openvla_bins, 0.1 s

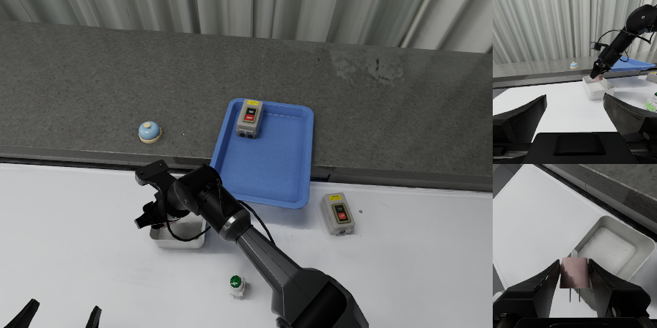R -190 106 630, -50 27 82, 73 -37 57, 42. L -306 248 469, 9 -73 68, 99 13 0, 100. Camera 689, 0 -58 -82

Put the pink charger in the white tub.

128 128 129 128 128 128 90 128 128 128 128 128 128 255
